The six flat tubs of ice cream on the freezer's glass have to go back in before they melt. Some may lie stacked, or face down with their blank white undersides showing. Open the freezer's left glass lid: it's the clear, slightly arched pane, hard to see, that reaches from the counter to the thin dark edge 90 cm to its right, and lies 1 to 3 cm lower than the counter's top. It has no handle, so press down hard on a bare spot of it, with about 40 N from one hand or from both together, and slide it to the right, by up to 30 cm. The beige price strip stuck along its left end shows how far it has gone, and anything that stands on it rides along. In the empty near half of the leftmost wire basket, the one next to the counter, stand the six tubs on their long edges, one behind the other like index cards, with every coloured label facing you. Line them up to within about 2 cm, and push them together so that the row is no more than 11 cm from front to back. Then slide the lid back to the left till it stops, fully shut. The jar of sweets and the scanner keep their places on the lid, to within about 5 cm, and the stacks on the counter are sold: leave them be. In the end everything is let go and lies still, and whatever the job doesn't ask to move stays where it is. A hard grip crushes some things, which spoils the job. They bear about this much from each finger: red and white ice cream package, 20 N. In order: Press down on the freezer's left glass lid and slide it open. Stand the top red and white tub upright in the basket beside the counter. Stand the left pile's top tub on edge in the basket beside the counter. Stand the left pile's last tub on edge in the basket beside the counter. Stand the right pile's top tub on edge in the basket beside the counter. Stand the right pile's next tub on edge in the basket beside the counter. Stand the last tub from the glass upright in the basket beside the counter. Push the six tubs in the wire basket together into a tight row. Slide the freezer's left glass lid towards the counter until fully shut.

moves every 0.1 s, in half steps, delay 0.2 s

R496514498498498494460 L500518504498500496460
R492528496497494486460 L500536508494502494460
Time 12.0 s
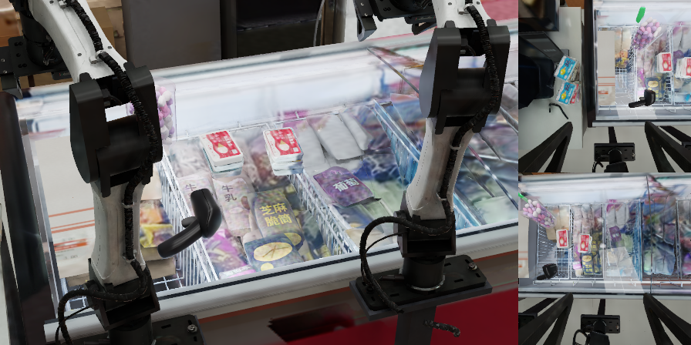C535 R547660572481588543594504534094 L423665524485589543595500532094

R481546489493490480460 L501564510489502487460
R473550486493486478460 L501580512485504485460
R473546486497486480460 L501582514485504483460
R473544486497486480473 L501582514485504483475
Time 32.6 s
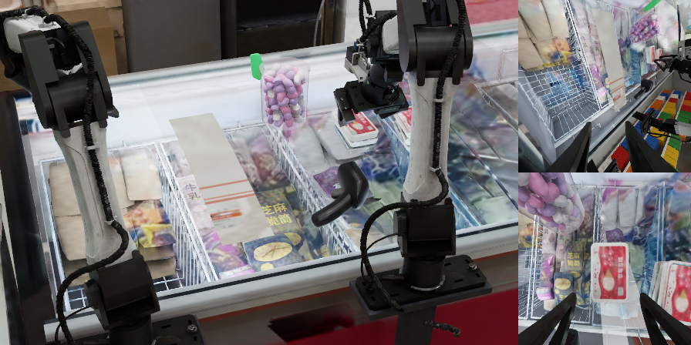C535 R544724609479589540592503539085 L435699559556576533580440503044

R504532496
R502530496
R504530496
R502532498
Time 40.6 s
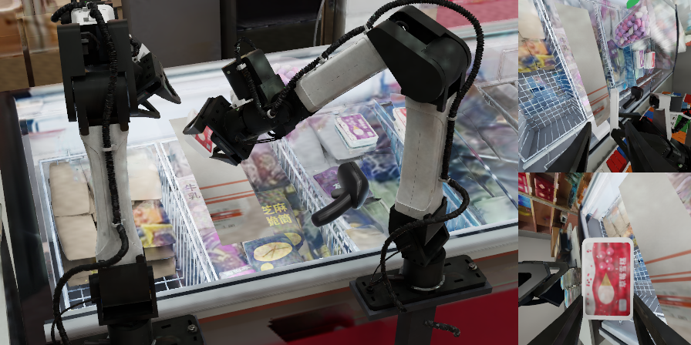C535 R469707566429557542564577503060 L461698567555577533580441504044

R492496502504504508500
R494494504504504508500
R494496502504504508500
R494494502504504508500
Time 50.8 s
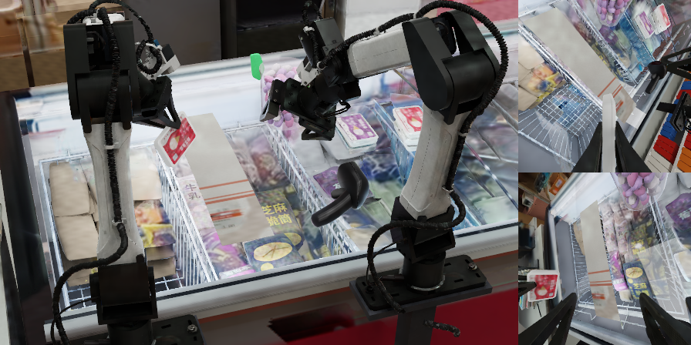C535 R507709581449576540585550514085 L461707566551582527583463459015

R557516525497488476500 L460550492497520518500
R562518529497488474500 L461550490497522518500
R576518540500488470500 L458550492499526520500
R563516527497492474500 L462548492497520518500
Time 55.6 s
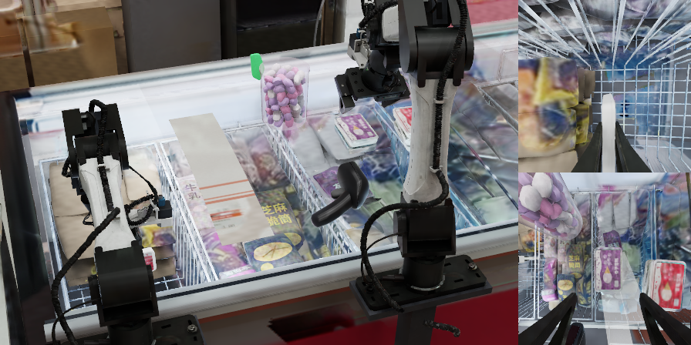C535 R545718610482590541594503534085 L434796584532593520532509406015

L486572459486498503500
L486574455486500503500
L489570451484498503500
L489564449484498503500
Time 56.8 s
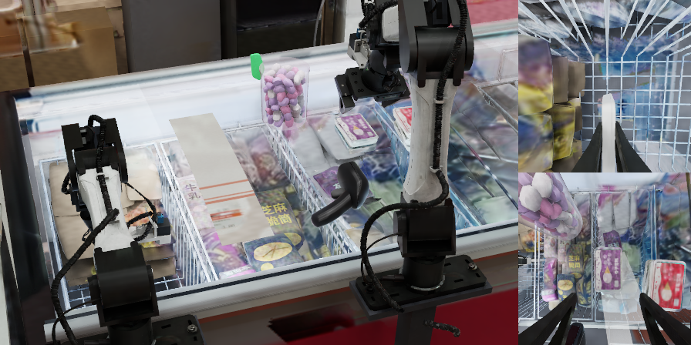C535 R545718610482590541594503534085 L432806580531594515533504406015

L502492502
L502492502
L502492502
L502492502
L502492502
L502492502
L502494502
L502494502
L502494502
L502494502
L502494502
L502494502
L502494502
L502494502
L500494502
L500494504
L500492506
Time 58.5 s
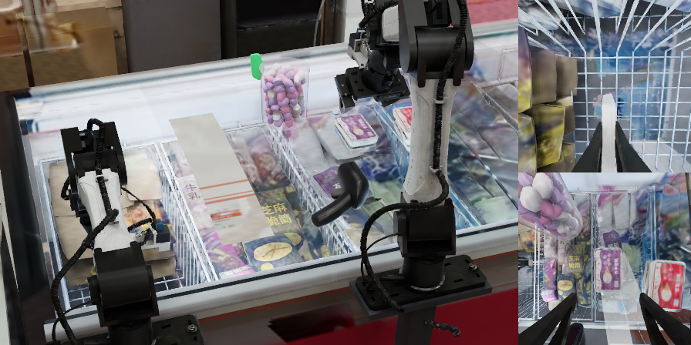C535 R545718610482589541594503534085 L432808578531594514533503406015

L500492506
L500496506
L500502506
L500508504
L500510502
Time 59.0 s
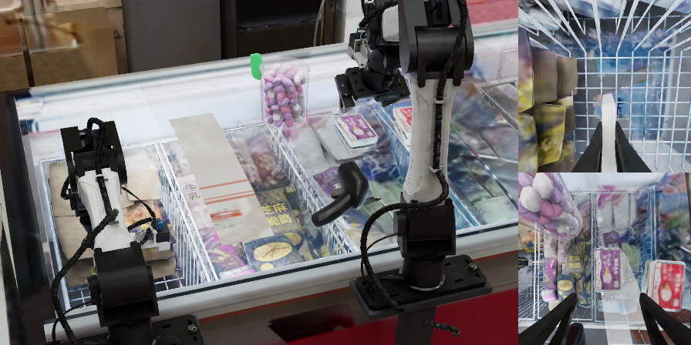C535 R545718610482589541594503534085 L432807578531594514533503406015

L500514502
L500518502
L500520502
L500524502
L500526502
L502532500
L502536494
L505542490
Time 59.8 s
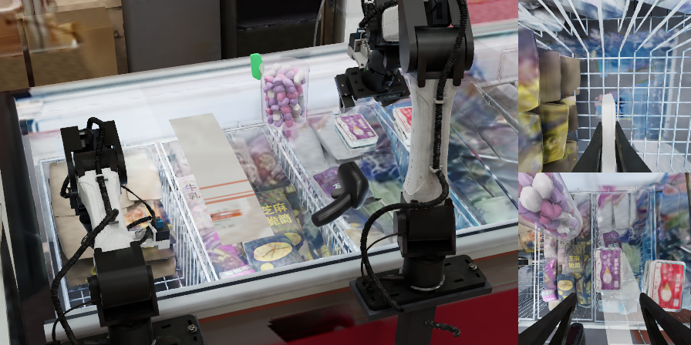C535 R545718610482589541594503534085 L431807579531594515533504406015

L505548484
L505552484
L507556480
L507560476494500498500
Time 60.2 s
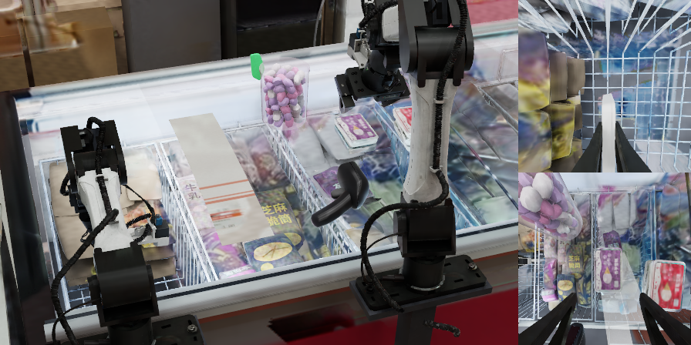C535 R545718610482589541594503534085 L431806581530594516533506406015

L510564472492500498500
L510564472494500498500
L510560470492500498500
L510556470492500498500
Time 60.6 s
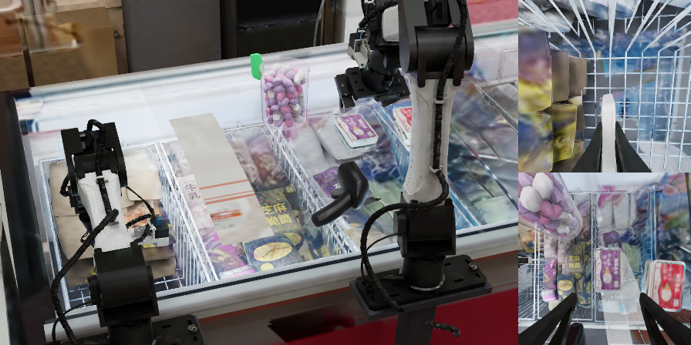C535 R545718610482589541594503534085 L430807582530594517533507406015

L508554472494500498500
L508552472494500498500
L510552470492500498500
L510552470492500498500
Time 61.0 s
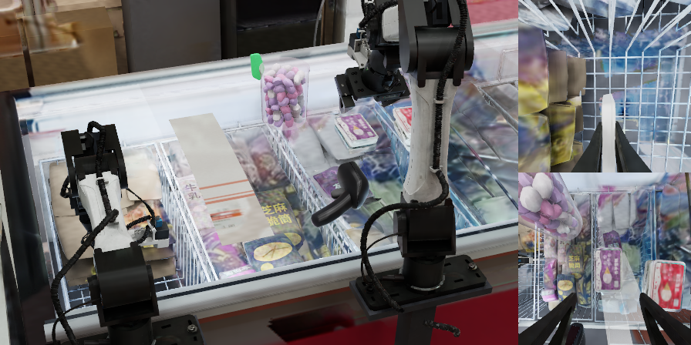C535 R545718610482589541594503534085 L430808582530594517533506406015

L510548472494500498500
L507536478
L500500500500500500500
hold
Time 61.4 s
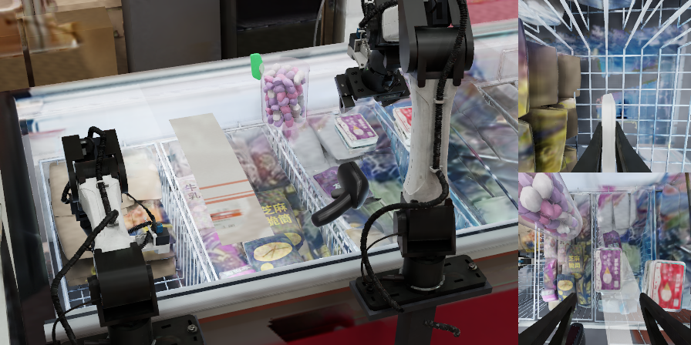C535 R545718610482589541594503534085 L431811581530594516533505406015

L500498500
L500498498
L500496498
L500494498
L500494498
R500512502 L500494498
R502526504502500500500 L500494498
R502544502 L500494498
R502564496 L500494498
R505580488 L500494498
R505578488 L500494498
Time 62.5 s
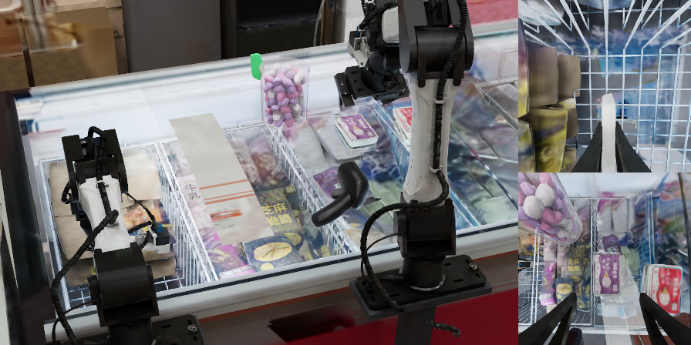C535 R545718612482588544594502534085 L431811581530594516533505406015

R505564490 L500494498
R504552494 L500494500
R504546494 L500494504
R504546492 L498494504
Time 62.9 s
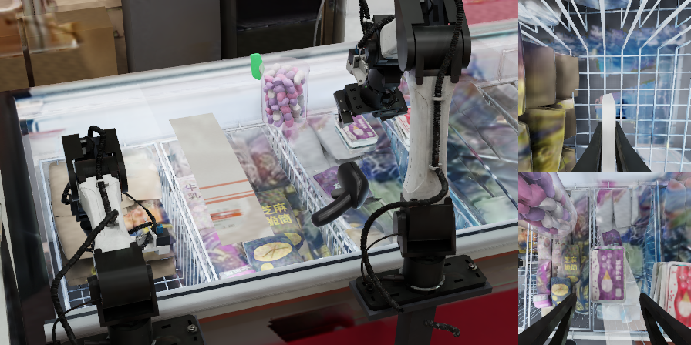C535 R545727611482588543594502534085 L431811580531594515533505406015

R505544488494502500500 L498494504
R505544488492502500500 L498494504
R505544488492502500500 L500494506
R505546488492502500500 L500494504
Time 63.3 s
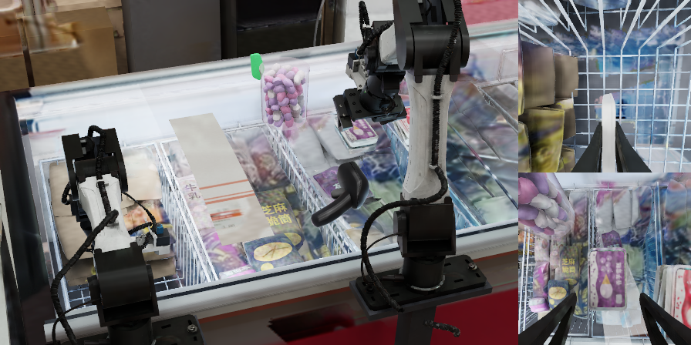C535 R545729612482588544594502534085 L431811580531594515533505406015

R505542488492502500500 L498494504
R505538486492502500500 L498496504
R505532484492502500500 L498496504
R503530482492500500500 L498496504
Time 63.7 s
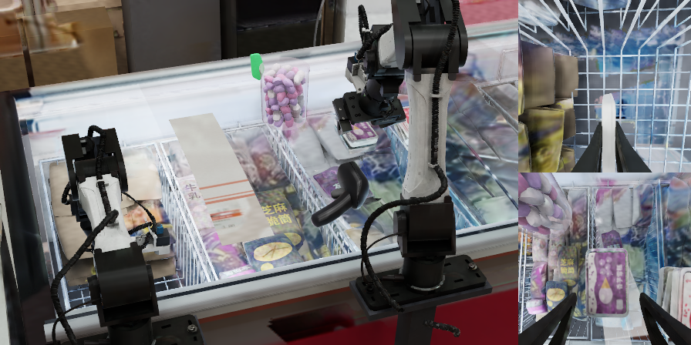C535 R545732613482588544594502534085 L431811580531594515533504406015

R505530482492500500500 L498496506
R505530482492500500500 L498496506
R505526484494502500500 L498496506
R503518488 L498496506
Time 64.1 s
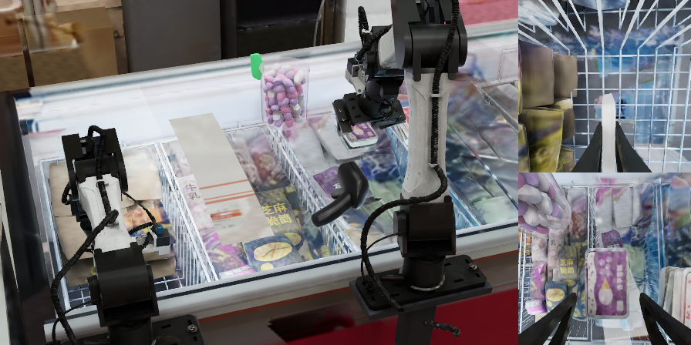C535 R545733613482588544594502534085 L431811579531594515533504406015

R500506496 L498496506
L498496506
L498496506
L498496506
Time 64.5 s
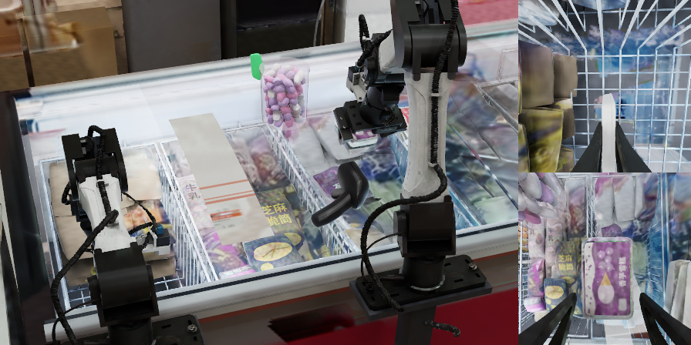C535 R546736611482589542594503534085 L431811579531594515533504406015

L500496506
L500498504
L498498504
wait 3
R500500500500498500472 L500496502500500500520
R500498500498498500472 L500494502500500500520
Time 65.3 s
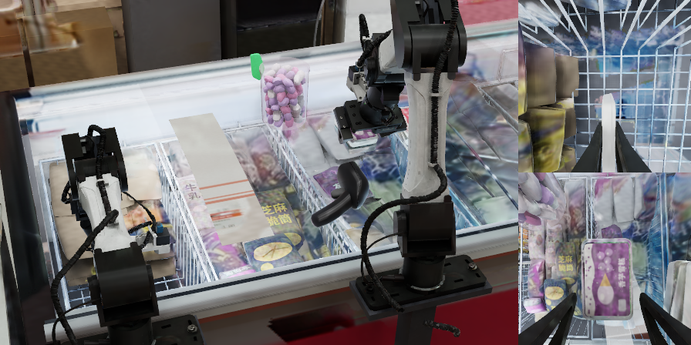C535 R546736611482589542594503533085 L431810580531594515533504406015

R500498500498498500484 L500494502500500500511
hold
L500496502500500500500
L498492506502500500500
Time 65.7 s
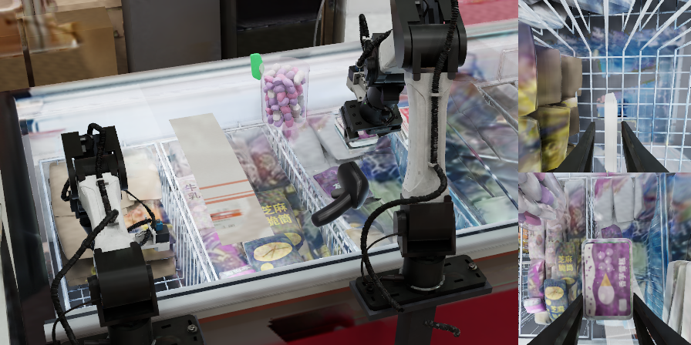C535 R546736611482589542594503533060 L431809581530594516533505406034

R500498500500500500507 L495472516506500502500
L492454528508500502500
R500492492496500500500 L495454522508500502500
R501484486492500500500 L498466506
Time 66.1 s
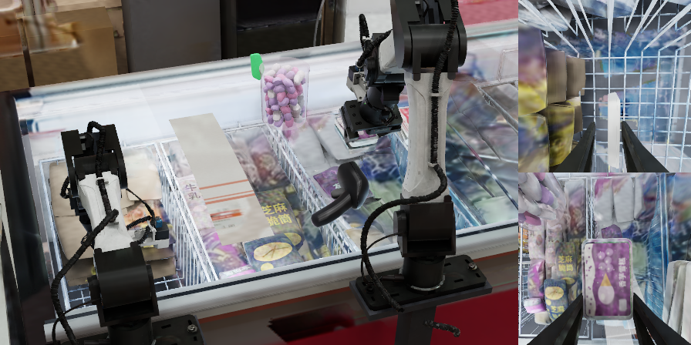C535 R546736611482589542594503533060 L431808582530594517533506406034

R501470482490500499500 L503486484
R501458482490500499500 L507500474492500498500
R499434484 L507490474492500498500
R499412488 L507472478
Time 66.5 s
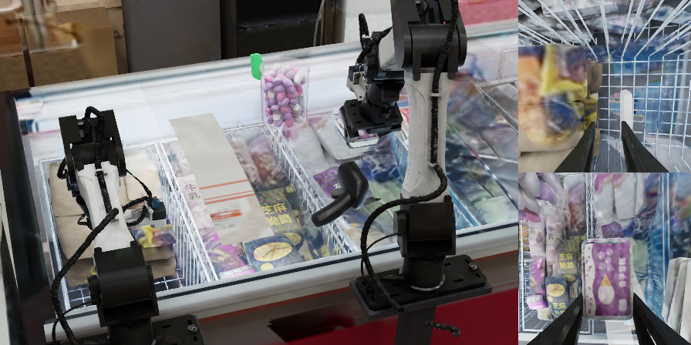C535 R546735610483591538594504533060 L429798587529593522533512406034

R475390487506502508500 L505434480500500500500
R453374487511504517500 L505406484504500502500
R433390480511506523500 L507402476508500502500
R419410476511506527500 L508412472510500503500
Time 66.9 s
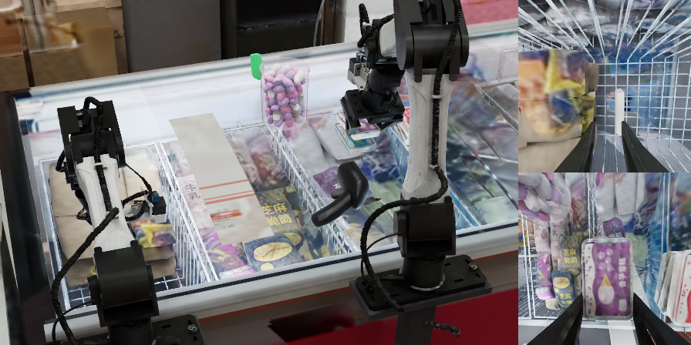C535 R546728607483592534595506532060 L430791585529593520533510406034

R411430471508506531500 L510432461510500503500
R435448476507504524500 L508472470506500502500
R440456471503506524500 L512474469
R440460465501506524500 L512468465
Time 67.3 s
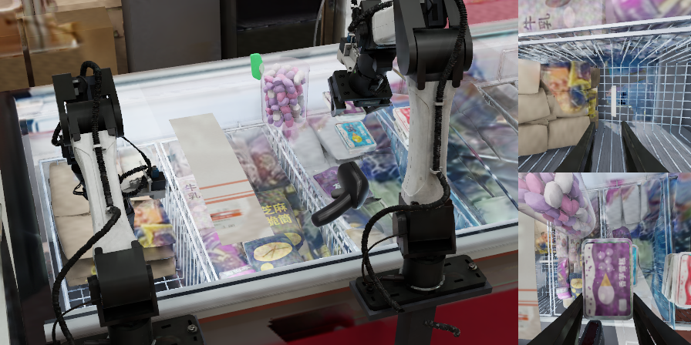C535 R537717606476589539595512530060 L431773580528593524533514407034

R428458456500506528500 L515452447
R438460461503504524500 L510458464
R438458461503506526500 L510454468506498502500
R436458464505506526500 L514458459
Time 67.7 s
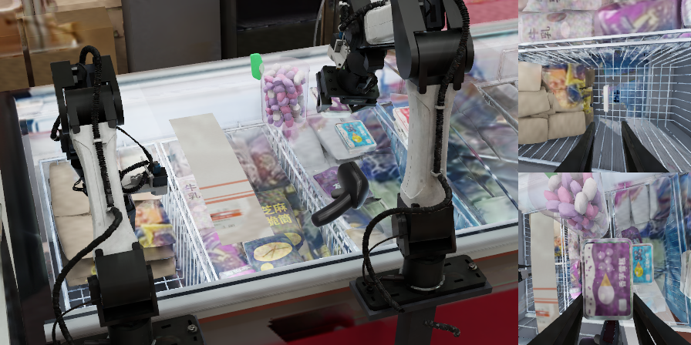C535 R530715603472588539594519527060 L433767575528593524533514407034

R426456462504506528500 L519456443
R436456470507504526500 L512466459498498498500
R435452474508506529500 L514462461496494496500
R433452476510508529500 L521460451492492494500
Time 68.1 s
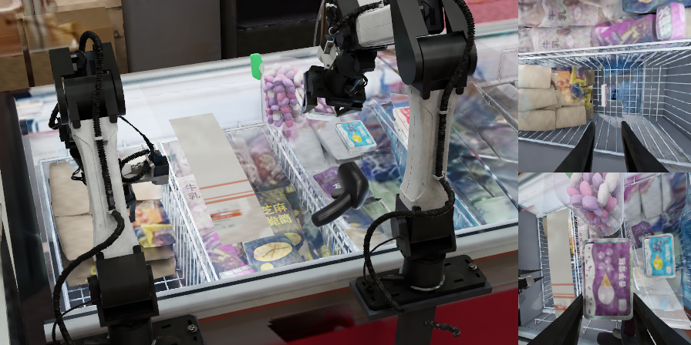C535 R522712597465586537593528523060 L434755569527592527532518407034

R423452472512508531500 L530454434487490489500
R433452478512504529500 L525464445489490489500
R433452480514506531500 L529460454487486487500
R429450480514508533500 L535458454483482481500
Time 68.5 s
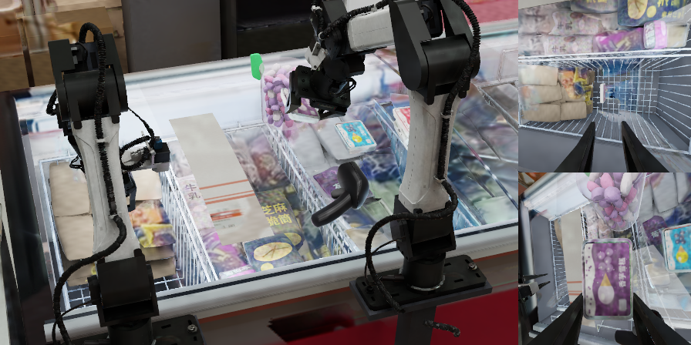C535 R515710594461584537592534520060 L436746565527592529534519408034

R419452474514508535500 L541450450481478477500
R408450469512510539500 L544446462481472475500
R408450469514512543500 L545450474482468471500
R421450476514512539500 L541468484481472473500
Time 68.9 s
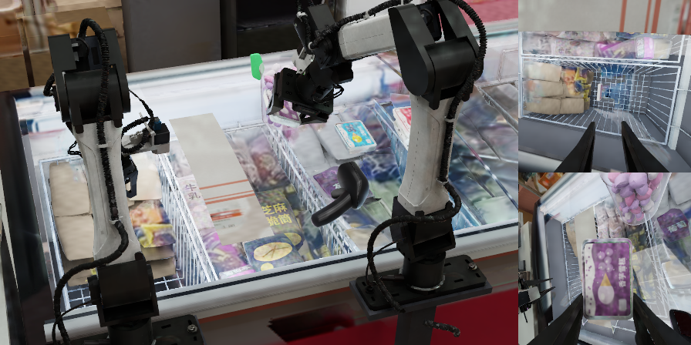C535 R505708588453580538588544517060 L438733560528591529544515411034

R421452474512512539500 L538470498481470473500
R419450476512516541500 L536464510482466471500
R431452482514514537500 L533470512485472475500
R429456478512514539500 L535466512485468473500
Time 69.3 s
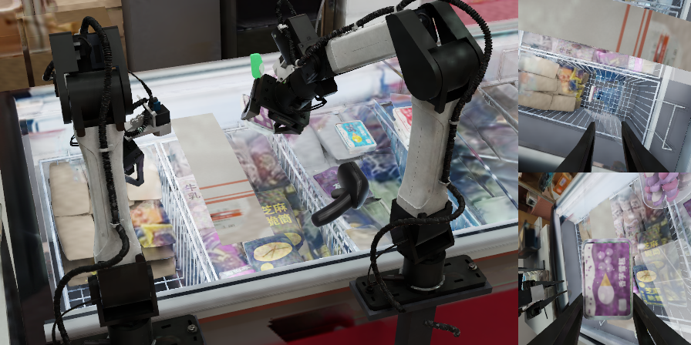C535 R493708582445574539583555513060 L442727558533591527557504418034

R427454478512516541500 L538466510482466471500
R418458469512514543500 L539456514480460467500
R412462463510514545500 L539448520482458465500
R420472464504514540500 L541452516478458465500
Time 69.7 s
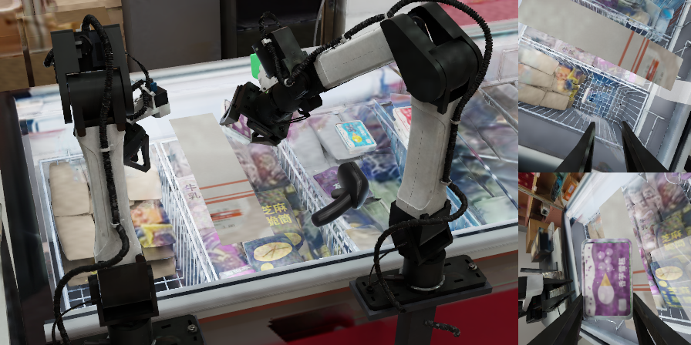C535 R483708576439568541576564509060 L445721559537589527569493428034

R426486462500514536500 L541456514476458465500
R440494469496512530500 L541456516476456465500
R452500471497510524500 L541460516476456463500
R469488486501508520500 L541462516474456463500
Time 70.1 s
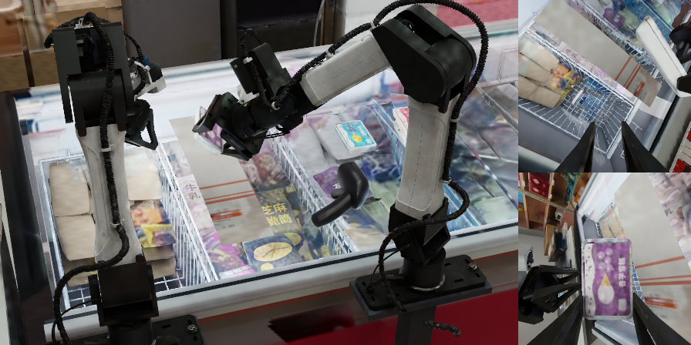C535 R473707569432561542569573506060 L449713561542586528580480443034

R480480497505506518500 L541460518476456463500
R488478501507506514500 L539458522476458465500
R490480501507504512500 L537462520478460467500
R492482500507502512500 L531470518483468473500
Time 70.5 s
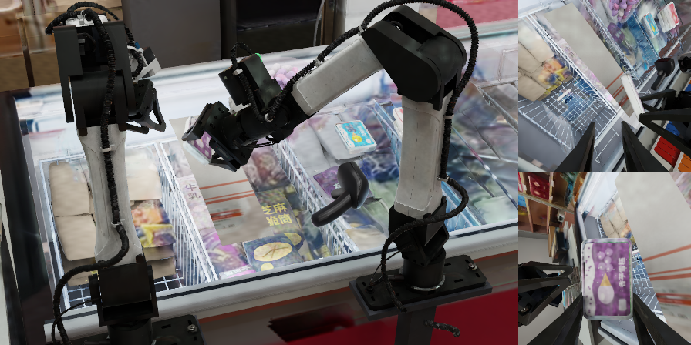C535 R468710566430559541565576501060 L454706563548583530586462467034

R492482498507502512500 L527476516485472475500
R492482500505502510500 L525478515487476479500
R490478501506500508500 L523476519491480481500
R492478504506500508500 L521476519493482484500
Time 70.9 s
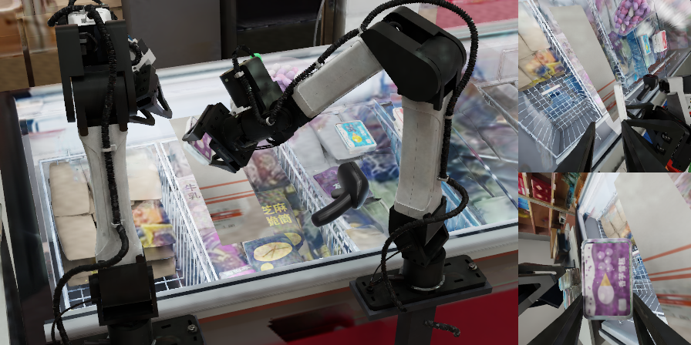C535 R469710566430558542564577500060 L457702564551580530586452484034

R494482504504500506500 L519482515495486486500
R498486502 L519484515495486486500
R500492500 L521482515493484484500
R500494498 L521482517495486486500
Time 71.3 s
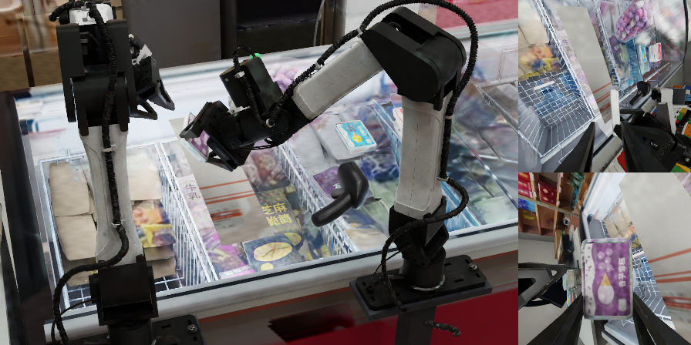C535 R467708566428555544561579502060 L459699566552579532584446497034

R500494498 L517484515499492488500
R500494498 L515490513500496492500
R500494498 L513492511502500494500
R500496498 L513492511504502494500
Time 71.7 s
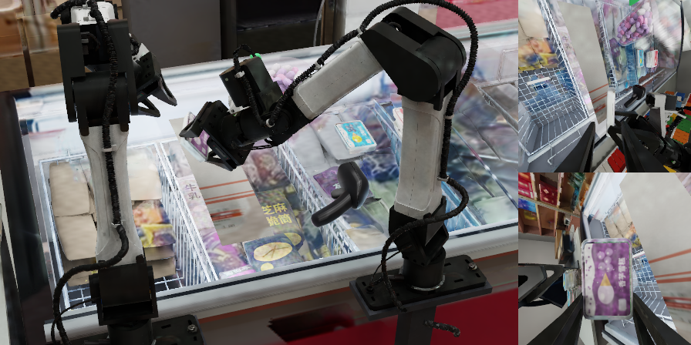C535 R467708566428554544561579502060 L460697566553578532582443505034

L513492513504502494500
L511494511504502496500
L508498508
L502502506
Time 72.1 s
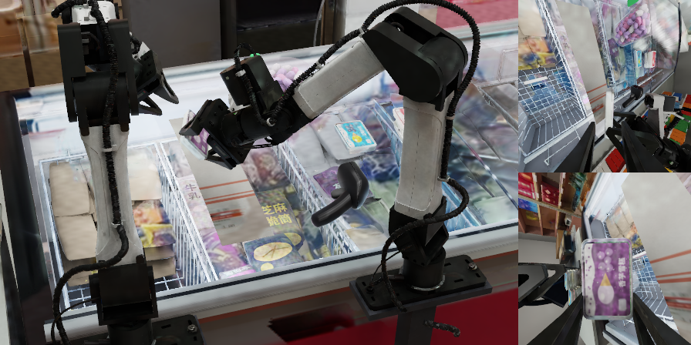C535 R467707566428554544560580502060 L461696566554578532581441505034

L500504506
L498504506
L498504506
L498504506
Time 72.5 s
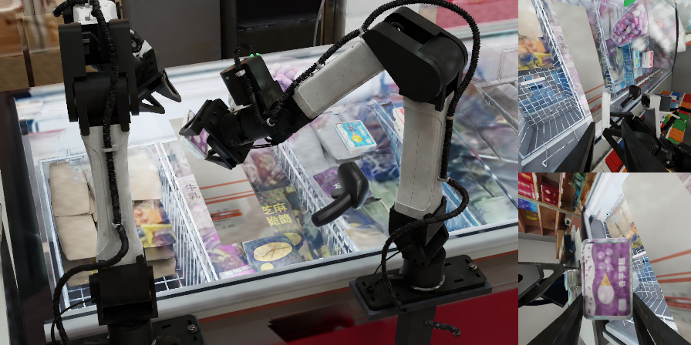C535 R467707566428554544560580502060 L462695567555577532580440504034

L498506506
L498506504
L498506502
L498506502
L498506500
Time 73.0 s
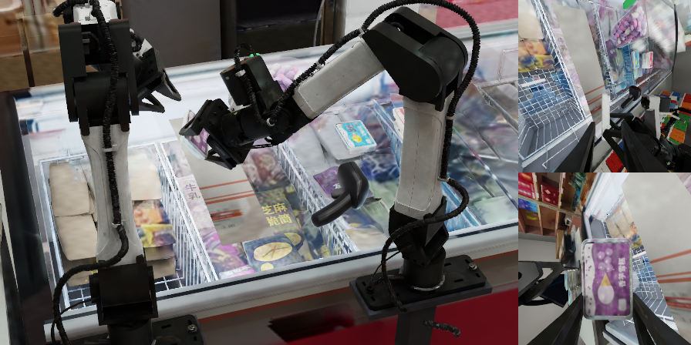C535 R467707566428554544560580502060 L462695567555577533580440504034

L498506500
L498506500
L498506500
L498506500
L498506500
L498506500
L498506500
L498506500
L498504500
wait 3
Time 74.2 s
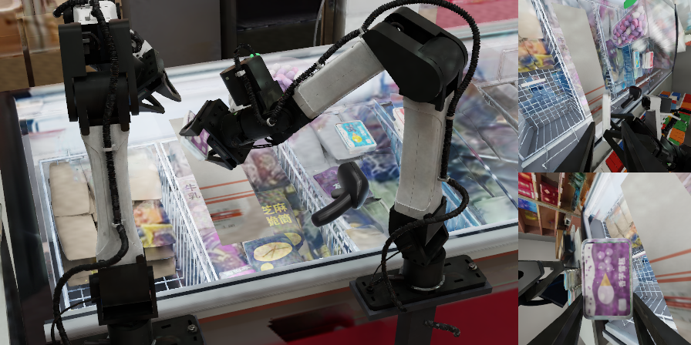C535 R467707566428554544561579502060 L462696567555577533580440504034

L508510498500500500510
L514520499500502500510
L520532499502502500506
L528542494
L524534493
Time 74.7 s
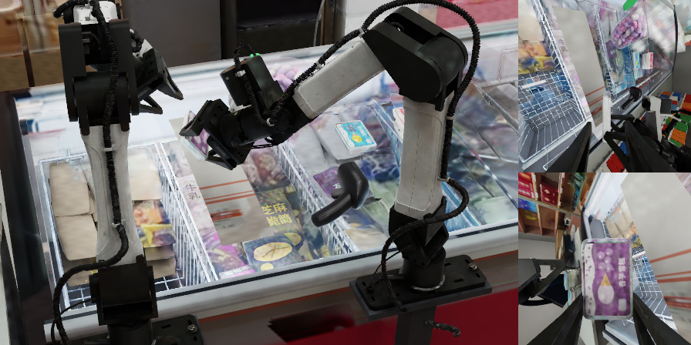C535 R467707566428554544561579502060 L462697568555576534580441503043

L522524497
L518518499502500500500
L518522495
L516518493
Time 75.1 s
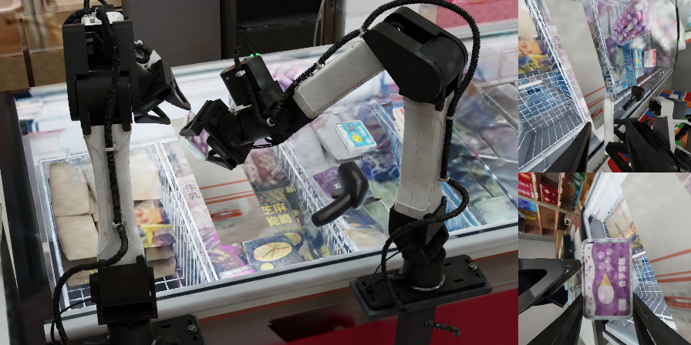C535 R467707566428554544561579502060 L465702568556576533580440501044

L514518493
L514518493
L517522491500500500500
L517522491
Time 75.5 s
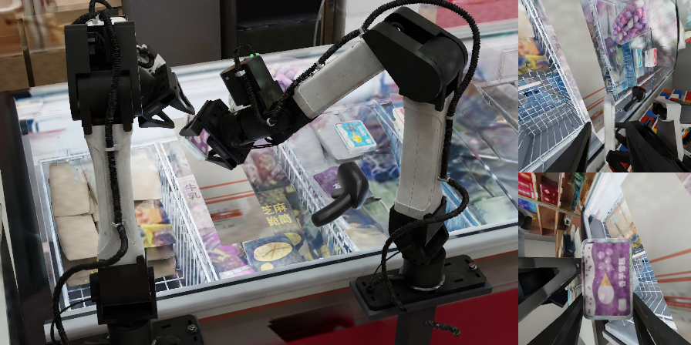C535 R467707566428554544561579502060 L467704568556576533580440500044

L514516493
L510508495
L506502494
L506504492
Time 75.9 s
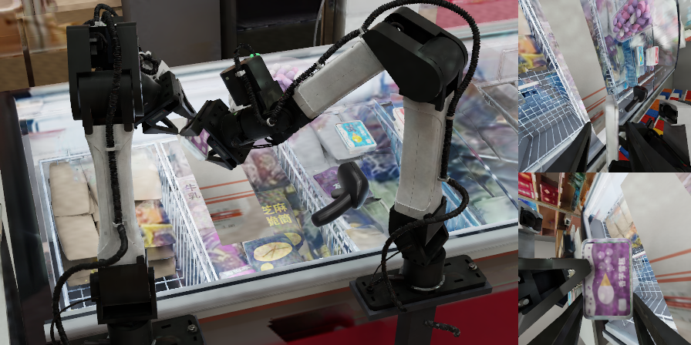C535 R467707566428554544561579502060 L468706568557576533580440500044

L507504490
L505502490
L502496494
L500490498
